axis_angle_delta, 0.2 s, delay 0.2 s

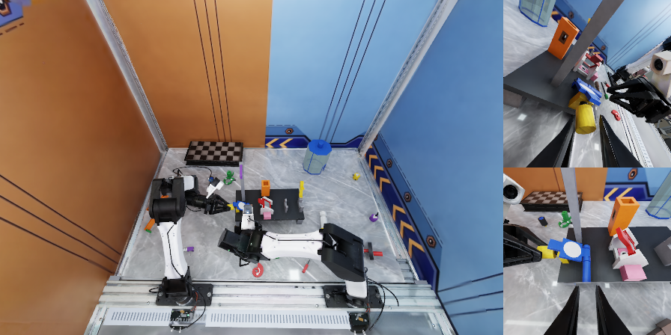R 245 75 104, 85 2 -53, 3 -100 0, 22. L 316 167 93, -13 -97 -19, -76 -3 65, 33. Camera -131 52 897, 64 1 -77, 1 -100 -1

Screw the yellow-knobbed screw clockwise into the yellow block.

right position: 0.0 0.0 0.0; rotation: 0.99 -0.10 -0.14 0.1; gripper: 2.1
left position: 0.4 -0.1 -0.3; rotation: 0.03 -1.00 -0.05 3.1; gripper: 3.2
